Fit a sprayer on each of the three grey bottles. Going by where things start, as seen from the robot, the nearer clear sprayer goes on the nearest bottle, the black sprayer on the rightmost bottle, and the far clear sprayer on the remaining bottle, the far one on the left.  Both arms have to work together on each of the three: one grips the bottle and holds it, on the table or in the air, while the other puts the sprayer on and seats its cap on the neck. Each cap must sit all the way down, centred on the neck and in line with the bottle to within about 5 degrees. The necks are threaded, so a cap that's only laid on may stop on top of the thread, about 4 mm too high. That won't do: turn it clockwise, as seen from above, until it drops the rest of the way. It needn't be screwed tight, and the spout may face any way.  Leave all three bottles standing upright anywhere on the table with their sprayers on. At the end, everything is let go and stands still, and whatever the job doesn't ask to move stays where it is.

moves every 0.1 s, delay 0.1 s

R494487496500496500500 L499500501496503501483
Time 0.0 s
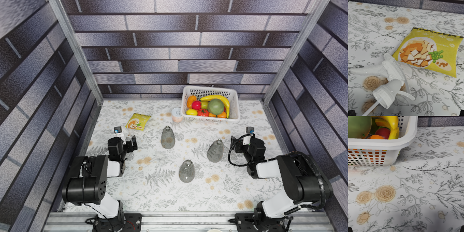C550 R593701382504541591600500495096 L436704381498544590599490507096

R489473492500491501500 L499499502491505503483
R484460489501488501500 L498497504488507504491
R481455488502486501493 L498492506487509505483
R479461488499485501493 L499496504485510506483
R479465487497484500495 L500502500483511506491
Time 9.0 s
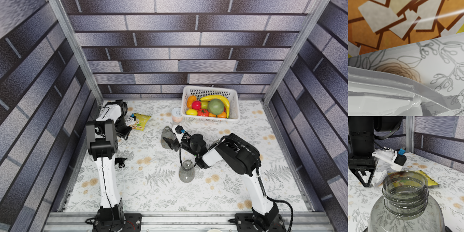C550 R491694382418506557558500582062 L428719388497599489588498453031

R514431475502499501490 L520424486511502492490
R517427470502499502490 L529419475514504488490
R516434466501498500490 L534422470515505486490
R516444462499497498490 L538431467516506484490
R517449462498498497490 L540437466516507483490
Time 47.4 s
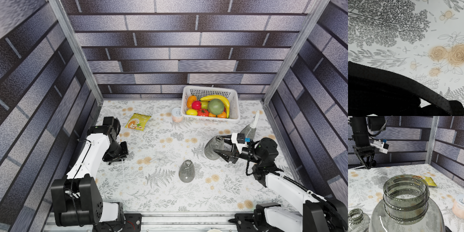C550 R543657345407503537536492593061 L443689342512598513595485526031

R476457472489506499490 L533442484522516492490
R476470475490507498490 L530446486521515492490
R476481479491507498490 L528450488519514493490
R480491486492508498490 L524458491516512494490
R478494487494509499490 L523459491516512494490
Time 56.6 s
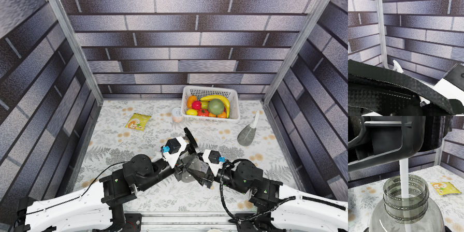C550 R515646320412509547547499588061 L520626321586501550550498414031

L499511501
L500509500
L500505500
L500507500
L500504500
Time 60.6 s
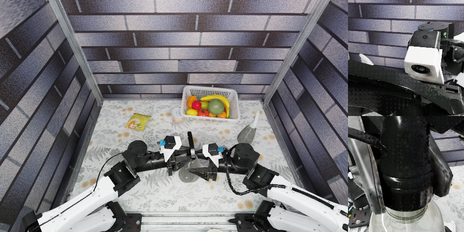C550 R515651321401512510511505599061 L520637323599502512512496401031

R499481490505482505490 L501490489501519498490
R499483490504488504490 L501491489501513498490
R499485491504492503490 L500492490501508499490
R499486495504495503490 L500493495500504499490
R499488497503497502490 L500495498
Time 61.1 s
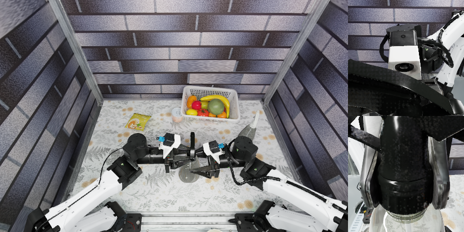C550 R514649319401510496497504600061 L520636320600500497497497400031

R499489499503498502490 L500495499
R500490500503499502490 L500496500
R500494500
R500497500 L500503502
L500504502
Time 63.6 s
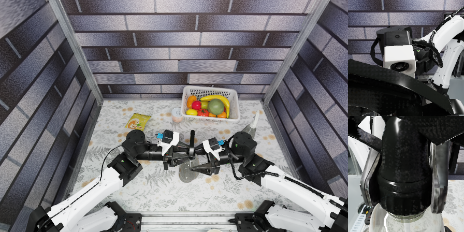C550 R514646321401509489489502599061 L520634322599499489489498401031

R502499488501473501490 L500499486501528500490
R502499485501471501490 L500499483501530499490
R502500484499477501490 L500500483501523500490
R503503484498484500490 L500502483500517500490
R503503483497490500490 L501505485499511501490
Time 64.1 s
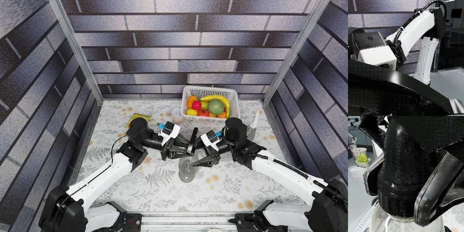C550 R514645322405509469469499595061 L519633322594499466466498406031

R503501485497491500490 L501504488499508501490
R503502485497491500490 L501503489499507501514
R503502485497491500490 L501501489499507501500
R502502487497492500490 L501500490499506501514
R501507492495496498490 L501496493503504499500
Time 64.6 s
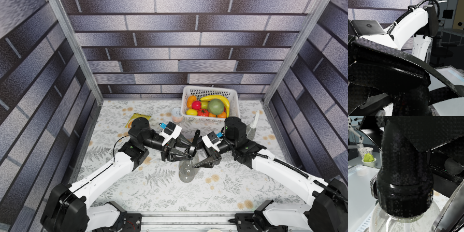C550 R515644319407507463463496593061 L519635320592499461461493408045

R500508495494498497490 L501495495504502498500
R500508498495500497490 L502494497505501497500
R500508499495500497490 L502493498505500497500
R500508499495500497490 L502493498505500497500
R500508500495501497490 L488495503505493498500
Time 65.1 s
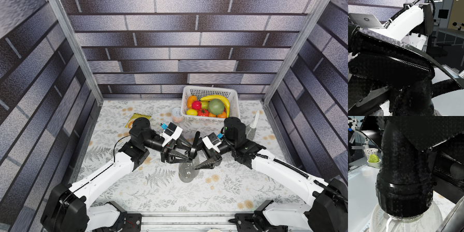C550 R515644318408507461461497592061 L519635319591500459459491409046

R500508501496501497490 L473498509504487499500
R500507501497501498490 L470498509504486499500
R501500516498507498490 L472506512503486502500
R502494532498513498490 L478515513502488504500
R503489540499515498490 L481521514500489506500
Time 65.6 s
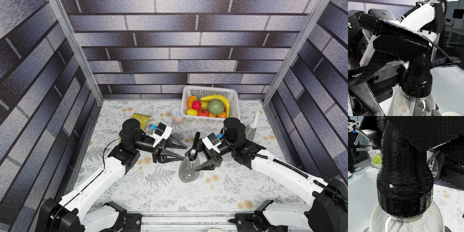C550 R515644318408506460460501592061 L510638324596503473473489404046

R501490550501518499490 L483525514499489507500
R500494554502520499490 L486525511499490508500
R500500556501521499490 L486524511500490509500
R500502559501523499490 L488521510500490510500
R499501560503523500490 L490517510500490511500
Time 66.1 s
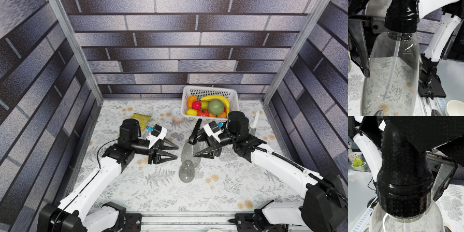C550 R516644334403508477478504597061 L504651329598514486490476403046

R500500562504524501490 L491514511500490511500
R500497548504519501490 L494506509502493508500
R501502547504520501490 L494505508502493508500
R501505548505521501490 L494504508501492510500
R501510551505522501490 L494502509501491510500
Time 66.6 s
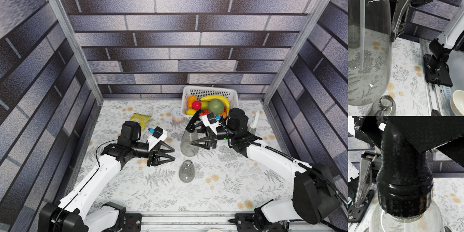C550 R516647349400508495495504600061 L502659331596528494503468405046

R502521550503524500490 L494502510500490511500
R503529546503524500490 L495504510499490512500
R504531541503523500490 L495503509498490511500
R504534538503523501490 L496503509498490511500
R504534534504523501490 L496503509497490511500
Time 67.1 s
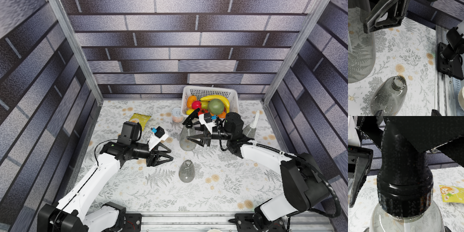C550 R515658360401510513514505599061 L499664334591542502519463409046

R503536532505523501490 L496502510497490511500
R502523526506518501490 L497498510499492508500
R503521525506518502490 L497498510499492508500
R504522526507518502490 L497499510499491509500
R503532525506519502490 L497500511498490510500
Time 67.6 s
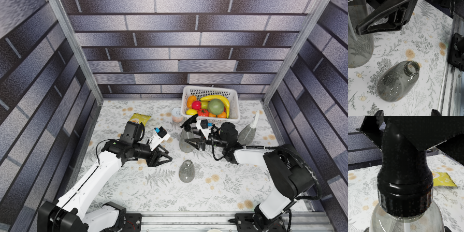C550 R515674366406511531532504595061 L497670335582557506535459416046

R503538525505520501490 L496502511497488511500
R504535525506520502490 L495504513496487512500
R506524524507518503490 L495502512497488511500
R507518522508516503490 L494504514496487512500
R507515518508514503490 L494505515495486514500
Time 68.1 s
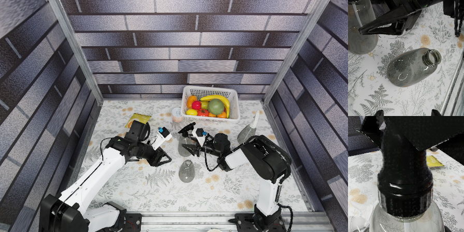C550 R514693371411513544545505589061 L495676337569572509553459426046

R506507515507511503490 L494508517494484516500
R507504512504509501490 L493510518494483517500
R508504511502508500490 L492511519494482518500
R508505511501508499490 L491511519493482518500
R508504510501508499490 L491511520493482518500
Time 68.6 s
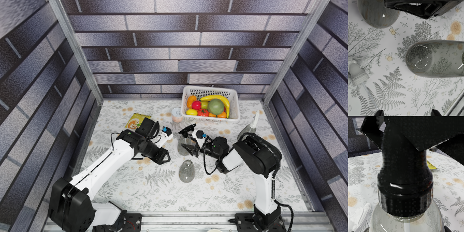C550 R514694372412508547547501588061 L492684340547588507573466442046

R508504510501507499490 L491512519493482518500
R507504509501506499490 L491512518493482518500
R505504507501505499490 L491512518494482518500
R504504505500504499490 L492511517494483517500
R503504503 L493508515495484515500
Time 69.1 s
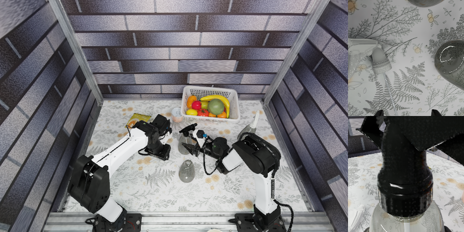C550 R515694374415507552552501586061 L489693345522597500590480461046

R502504502 L494505513497486513500
R501504500 L495500509499490508500
R500504500 L496498508500492506500
R500504500 L498498509500493506500
R500504500 L499500511500493506500
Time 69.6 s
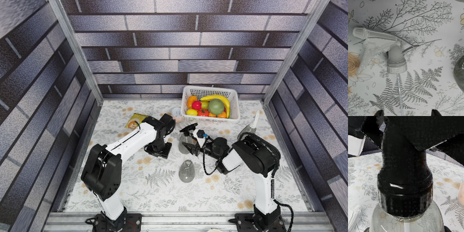C550 R515694374415507553553500585061 L487696347509599495596490473046

R500504500 L499502510500493507500
R500504500 L498502508499493507500
R500504500 L499499508500494505500
R500503500 L500496507501495503500
R500503500 L500494506502496502500
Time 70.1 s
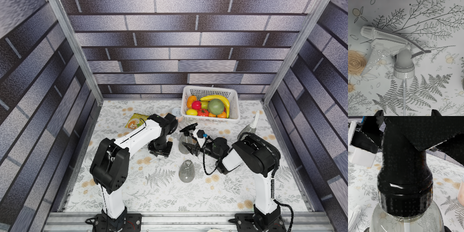C550 R515694374415507553553500585061 L486699349502600491598496479046

R500503500 L501494506503497501500
R500503500 L501494506503498500500
R500503500 L502495506503499500500
R500503499 L502495505503499500500
R500503500 L501497504
